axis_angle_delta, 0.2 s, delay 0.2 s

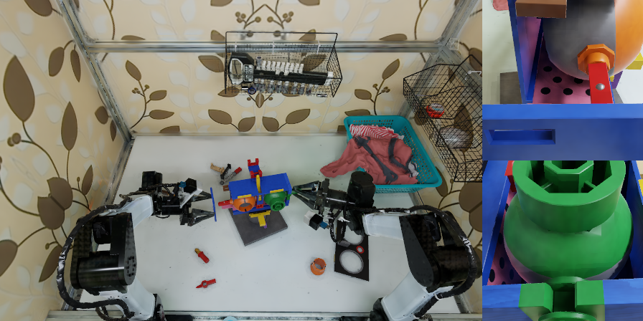R 353 -102 161, 32 94 -10, 16 5 99, 16. L 318 168 135, 18 -94 -30, -98 -20 4, 62. Camera -120 54 893, 63 2 -78, 1 -100 -2

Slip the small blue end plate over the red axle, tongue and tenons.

right position: 0.0 0.0 0.0; rotation: -0.06 -0.44 0.90 0.1; gripper: 1.3
left position: -0.1 -0.5 1.6; rotation: -0.50 -0.82 -0.27 3.0; gripper: 2.1
